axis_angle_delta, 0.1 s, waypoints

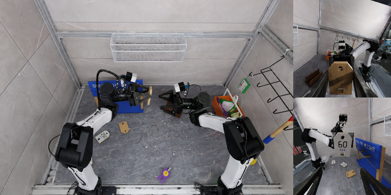R 354 -18 290, -1 99 13, 98 4 -21, 85. L 367 52 342, 4 -99 11, -97 -2 22, 51. Camera -121 65 891, 64 -1 -77, -1 -100 1

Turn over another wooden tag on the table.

right position: 0.4 0.1 -0.1; rotation: 0.08 0.66 -0.75 2.1; gripper: 8.6
left position: 0.1 0.0 -0.9; rotation: 0.82 -0.52 -0.26 0.3; gripper: 1.0
